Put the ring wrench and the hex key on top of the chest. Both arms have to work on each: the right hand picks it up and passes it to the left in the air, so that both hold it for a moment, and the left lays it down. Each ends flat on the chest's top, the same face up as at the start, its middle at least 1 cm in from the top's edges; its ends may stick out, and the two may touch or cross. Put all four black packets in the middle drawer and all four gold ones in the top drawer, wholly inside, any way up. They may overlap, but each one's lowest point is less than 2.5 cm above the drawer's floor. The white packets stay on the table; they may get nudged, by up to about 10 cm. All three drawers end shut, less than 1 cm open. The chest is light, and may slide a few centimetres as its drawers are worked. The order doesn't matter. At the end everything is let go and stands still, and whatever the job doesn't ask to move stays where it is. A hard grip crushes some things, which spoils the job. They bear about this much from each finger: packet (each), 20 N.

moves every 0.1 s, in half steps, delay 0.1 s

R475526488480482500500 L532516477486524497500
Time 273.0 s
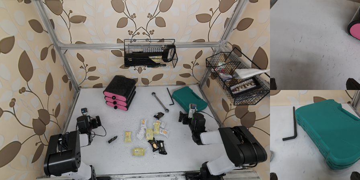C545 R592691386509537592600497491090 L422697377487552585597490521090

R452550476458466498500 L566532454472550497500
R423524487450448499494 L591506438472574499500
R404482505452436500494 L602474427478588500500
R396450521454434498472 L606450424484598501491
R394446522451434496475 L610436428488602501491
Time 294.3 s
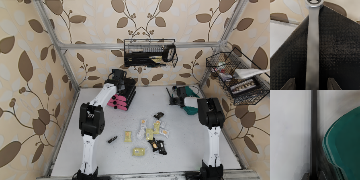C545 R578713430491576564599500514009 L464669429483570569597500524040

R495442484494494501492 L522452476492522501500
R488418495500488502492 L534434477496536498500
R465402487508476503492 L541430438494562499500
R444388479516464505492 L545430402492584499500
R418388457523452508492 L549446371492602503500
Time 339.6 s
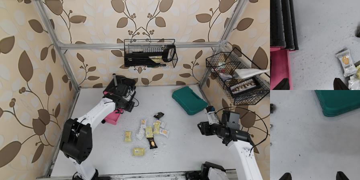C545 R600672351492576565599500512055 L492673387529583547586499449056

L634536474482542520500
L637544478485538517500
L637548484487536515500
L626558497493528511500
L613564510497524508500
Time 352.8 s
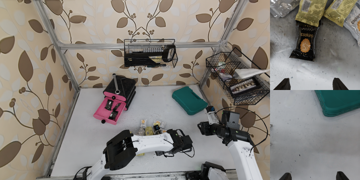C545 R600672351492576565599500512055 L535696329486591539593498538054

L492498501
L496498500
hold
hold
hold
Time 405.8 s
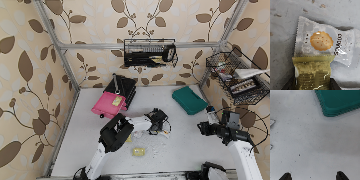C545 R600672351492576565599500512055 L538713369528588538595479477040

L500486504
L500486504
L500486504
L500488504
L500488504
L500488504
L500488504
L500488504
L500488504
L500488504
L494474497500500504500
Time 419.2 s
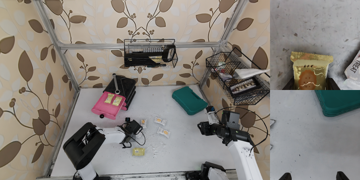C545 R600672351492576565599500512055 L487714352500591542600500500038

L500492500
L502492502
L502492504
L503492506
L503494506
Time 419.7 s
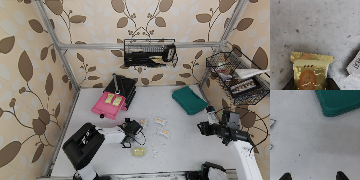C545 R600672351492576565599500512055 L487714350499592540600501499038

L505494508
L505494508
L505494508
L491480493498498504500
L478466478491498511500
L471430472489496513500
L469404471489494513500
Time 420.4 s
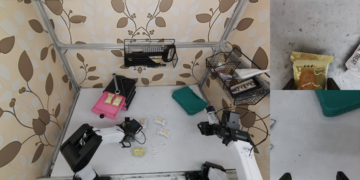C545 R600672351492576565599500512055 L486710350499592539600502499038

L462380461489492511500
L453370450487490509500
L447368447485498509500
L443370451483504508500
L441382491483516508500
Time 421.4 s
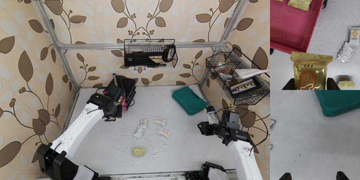C545 R600672351492576565599500512055 L470657362505592539600498493038

L478524637496554504500
L484532634504546502500
L494556589504536500500
L503572556504528498500
L510584517500520498500
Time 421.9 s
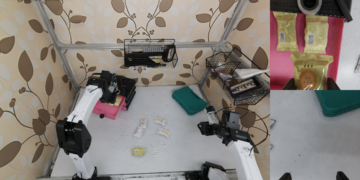C545 R600672351492576565599500512055 L462661386510593536596501472038

L508594497494512499500
L508574495496508498500
L506548501500506496500
L505526506504502498500
L502522502502500498500
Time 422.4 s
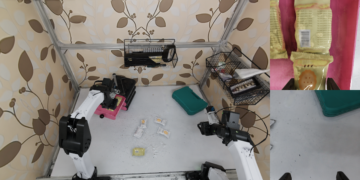C545 R600672351492576565599500512055 L462675385511594531594500466038

L502516500
L502510500
L502508500
L502508500
L502508498
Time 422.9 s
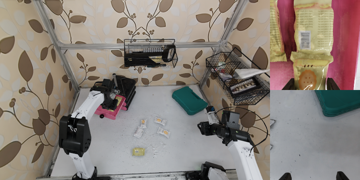C545 R600672351492576565599500512055 L462676385511594532594500466038

L502506498
hold
hold
hold
hold
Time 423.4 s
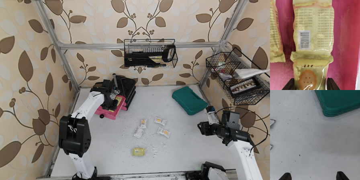C545 R600672351492576565599500512055 L462677385511594532594500466038

hold
hold
L499504490494500501518
L496508478490500503518
L496488474486500503511
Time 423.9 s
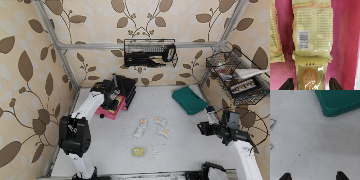C545 R600672351492576565599500512055 L462677385512594532594500466050

L496468474484500503500
L501426494494504505500
L506394518504508504500
L517404509511520507500
L527428490513532511500
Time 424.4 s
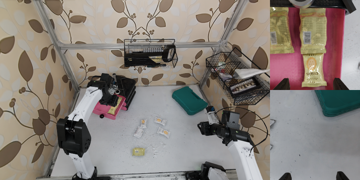C545 R600672351492576565599500512055 L462662386512593535594501465055

L536488430508546517500
L546508385510560523500
L552522359516568525500
L554524367526570524500
L559538380532572523507
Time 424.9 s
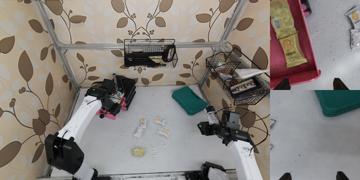C545 R600672351492576565599500512055 L470661366517592536578510438055

L566550386534572523507
L566552388536572519506
L564552388537570515500
L568544389539566505500
L575540393538566499500
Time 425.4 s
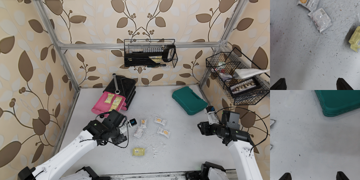C545 R600672351492576565599500512055 L482672335528587541537529412064

L580550408532560493500
L581562420526554494500
L565570464516534499500
L550572498510518503500
L532554521506502503500
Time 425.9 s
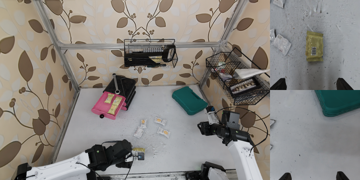C545 R600672351492576565599500512055 L495687314545582536500540408064

L522540520504500504500
L516516517
L511500513506498497500
L507500509
L503504508
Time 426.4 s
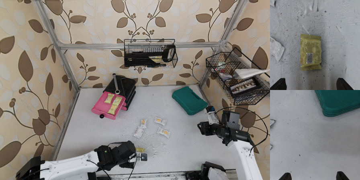C545 R600672351492576565599500512055 L498693316544583535498540408064

L503504508
L501504506
L501504506
L500502504
hold
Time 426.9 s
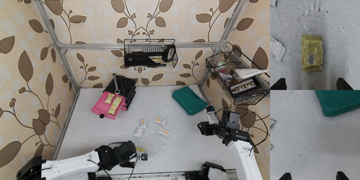C545 R600672351492576565599500512055 L498694317543582536499541409064

hold
hold
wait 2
L527500512501502492500
L552504521502504482500
L559530531501504486496
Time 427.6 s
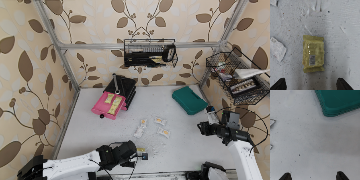C545 R600672351492576565599500512055 L499694318544582538499542409064

L555554535497502490500
L535568529496502498500
L524562524496502496500
L520536518499502494500
L519520514499502492500
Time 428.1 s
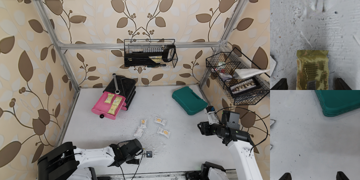C545 R600672351492576565599500512055 L504708324541584536499540408061

L513512507499502494500
L502516502498500498500
L496514496
L495512494
L496506496496500498495
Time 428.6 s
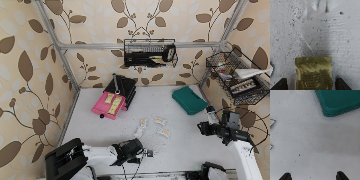C545 R600672351492576565599500512055 L506710325542583537500541409061

L498506496496500498495
L496506496496500500495
L497506494496500500495
L497506494496500500495
L498506496498500500495
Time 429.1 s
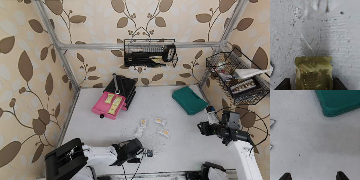C545 R600672351492576565599500512055 L506710325542583537500540409052

L498504496498500500495
L500502498498500500495
L500500500500500500495
L500500500500500500495
L500500500500500500495
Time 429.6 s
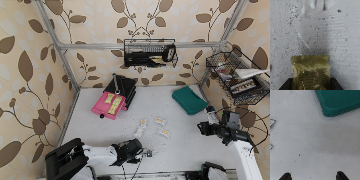C545 R600672351492576565599500512055 L505711325542583536499539408044

L500500500500500500495
L500500500500500500495
L500500500500500500495
L500494500500500500507
L500490500
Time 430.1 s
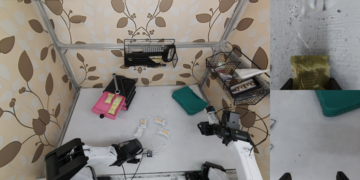C545 R600672351492576565599500512055 L505711325542584536499539408042

L500490500
L500490500
L502490502
L502490502
L502490502
L504490504
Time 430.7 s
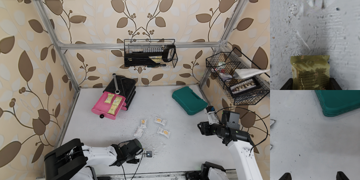C545 R600672351492576565599500512055 L505711324541584535499539408042

L506490503
L509492505
L506494503
L504496504
L504498502
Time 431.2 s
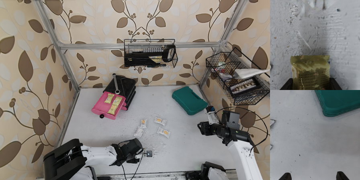C545 R600672351492576565599500512055 L505710325541584535499539408042

L504498502
L504498502
L504498502
L504498502
hold
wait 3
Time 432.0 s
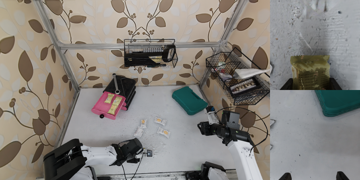C545 R600672351492576565599500512055 L505710325542584535500539408042

hold
L483494489495500509500
L468486481489500517500
L466454479487500515500
L470432477487500513500
L454412504485486509500
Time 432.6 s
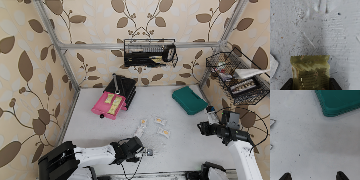C545 R600672351492576565599500512055 L505703325541584534499538408042

L437406532481474508500
L413412558475458508500
L403422565471452509500
L399434561466450507500
L399440559464448505500
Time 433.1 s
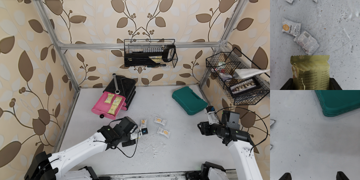C545 R600672351492576565599500512055 L495679340536584540522534409042

L401448561460448500500
L405448563457448496500
L404452569459446490500
L406456573461444485500
L405472577462440483500
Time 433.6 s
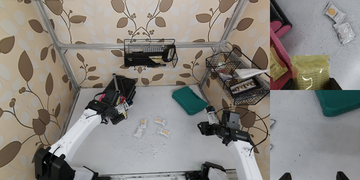C545 R600672351492576565599500512055 L476661362525588540558519421042

L407482581464438481500
L408492593472438478500
L411494606482440478500
L421514600488448479500
L432534588492456483500
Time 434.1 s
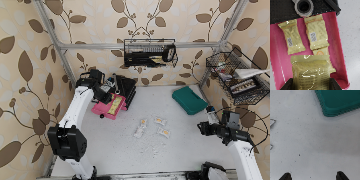C545 R600672351492576565599500512055 L455654387519589541587505450042

L458566546491470487500
L476584520491482491500
L491592493491490493500
L496594480490494495500
L496566482493496495500
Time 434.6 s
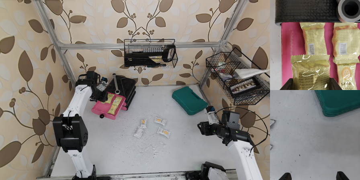C545 R600672351492576565599500512055 L447668394517591539593497465042

L497532488
L497512492502498498500
L497510486
L497508484
L496508482
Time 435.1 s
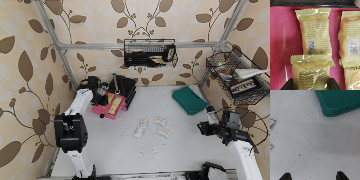C545 R600672351492576565599500512055 L447675393518591538594496465042

L497506484
L497504484
L498506482
L499504486
L501502490
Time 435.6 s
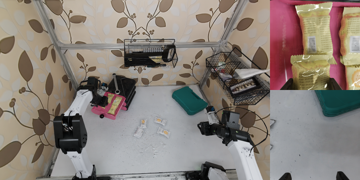C545 R600672351492576565599500512055 L446675392517591538594496466042

L501502494
L501504494
L502504496
L500502496
hold
hold
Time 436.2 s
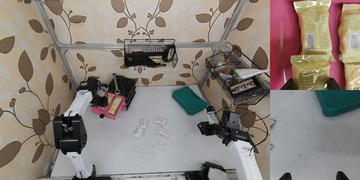C545 R600672351492576565599500512055 L446675391518591537594496466041

hold
hold
hold
L499502492494500503515
L500506482490500501515
L501488486490500501509
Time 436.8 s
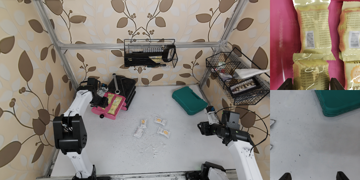C545 R600672351492576565599500512055 L446676390518592535594495466051

L501466494492500501500
L503436516502500502500
L505424532510500501500
L507436535518502498500
L509452535522504494500
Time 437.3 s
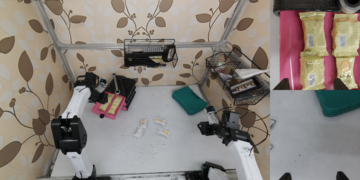C545 R600672351492576565599500512055 L446664392518590539594496466056

L509472489527504492500
L506468451539504488500
L498468406547504490500
L495458400559506489500
L494482412563506490500
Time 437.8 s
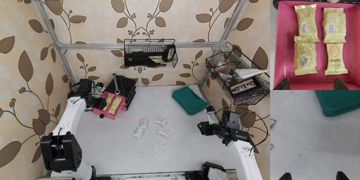C545 R600672351492576565599500512055 L446661378523582552594495466056

L493508424561508490500
L491536449556506493500
L489544467552504493500
L493538493542504496500
L495528507534504499500
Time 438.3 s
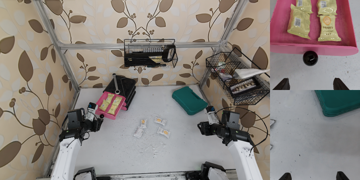C545 R600672351492576565599500512055 L443670358527563573595497468056

L502514522524504502500
L504510526514504503500
L504498524510504503500
L502496520508502501500
L503496514506502501500
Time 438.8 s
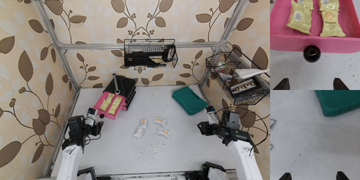C545 R600672351492576565599500512055 L443675358527556578595499468056

L503498512
L503500512
L503500510
L505500508
L502500504
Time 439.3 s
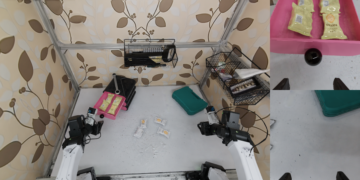C545 R600672351492576565599500512055 L443675359528555579595499467056

L502500502
L500502502
hold
hold
hold
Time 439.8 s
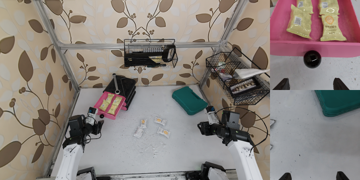C545 R600672351492576565599500512055 L443675360528554579594500467056

hold
L500498524504496502500
L500498548506492501500
L508500564506492501500
L508500570504492502500
L506482572508492501500
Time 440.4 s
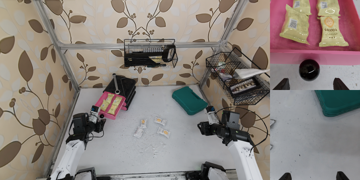C545 R600672351492576565599500512055 L446679365529556578594498466056

L503458580516490503500
L511454601516490503500
L523464618512492503500
L530468634510494501500
L533468640508494501500
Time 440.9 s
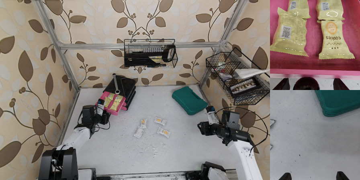C545 R600672351492576565599500512055 L452681380529557577594498466056

L530468632510492501500
L529468624508492501500
L521472603508494501500
L514474587508494501500
L510478563506496501500
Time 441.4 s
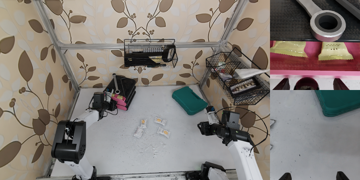C545 R600672351492576565599500512055 L460679403529556577594499465056

L508482547504498500500
L505484532
L500486520
L497488514
L495488512
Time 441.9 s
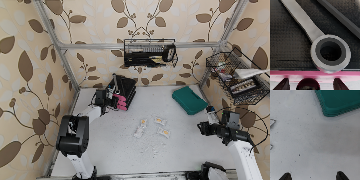C545 R600672351492576565599500512055 L462678409530555578594499465056

L495488512
L495488512
L495490512
L497494508
L497494508
L497494506
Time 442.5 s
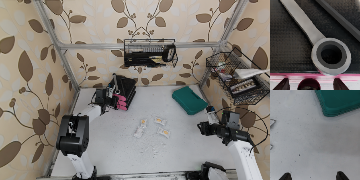C545 R600672351492576565599500512055 L462678409530556577594498465056

L497494506
L499494506
L499494506
L498494504
L498494502
L498494502
L498494502
L498496502
L500496502
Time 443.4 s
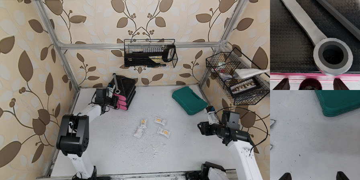C545 R600672351492576565599500512055 L462678410529556578594499466056

L500496502
hold
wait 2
L498496474500504500500
L493496448496506500500
L480486409496506500500
